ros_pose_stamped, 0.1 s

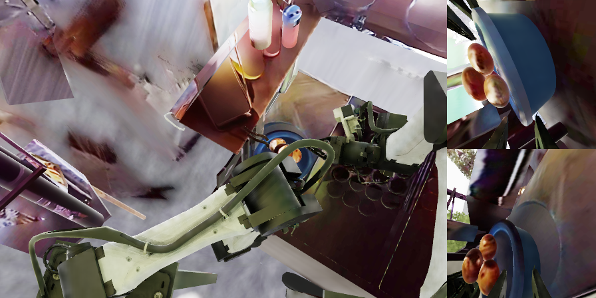R 393 -108 48, 24 87 -43, 33 -49 -81, 25. L 294 10 51, 88 -5 -46, -43 30 -85, 27. Camera 53 -1 827, 36 14 -92, 17 -98 -9
right_pose: {position: {x: 0.3926, y: -0.1081, z: 0.0484}, orientation: {x: -0.842, y: -0.083, z: -0.189, w: 0.498}}
right_gripper: {position: 0.0249}
left_pose: {position: {x: 0.2941, y: 0.0096, z: 0.0515}, orientation: {x: -0.495, y: 0.698, z: -0.324, w: 0.404}}
left_gripper: {position: 0.0271}

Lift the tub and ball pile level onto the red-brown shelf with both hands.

right_pose: {position: {x: 0.3918, y: -0.1033, z: 0.0465}, orientation: {x: -0.847, y: -0.082, z: -0.184, w: 0.492}}
right_gripper: {position: 0.0227}
left_pose: {position: {x: 0.2929, y: 0.0056, z: 0.0484}, orientation: {x: -0.489, y: 0.707, z: -0.326, w: 0.393}}
left_gripper: {position: 0.0234}
